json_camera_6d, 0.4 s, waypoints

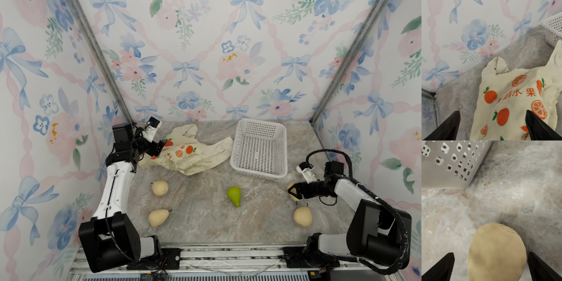R 401 226 870, -36 26 90, 92 -8 39, 82. L -227 -16 802, 33 -33 88, 84 53 -12, 76. Camera 865, -1 -64 -77
{"right": {"position": [0.401, 0.226, 0.870], "rotation": [-0.169, -0.963, 0.211, 0.917, -0.075, 0.391], "gripper": 0.082}, "left": {"position": [-0.227, -0.016, 0.802], "rotation": [0.425, -0.782, -0.455, 0.842, 0.526, -0.118], "gripper": 0.076}}

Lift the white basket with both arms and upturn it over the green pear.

{"right": {"position": [0.415, 0.176, 0.815], "rotation": [-0.274, -0.961, 0.023, 0.884, -0.242, 0.400], "gripper": 0.077}, "left": {"position": [-0.156, -0.026, 0.835], "rotation": [0.587, -0.447, -0.675, 0.581, 0.813, -0.034], "gripper": 0.065}}
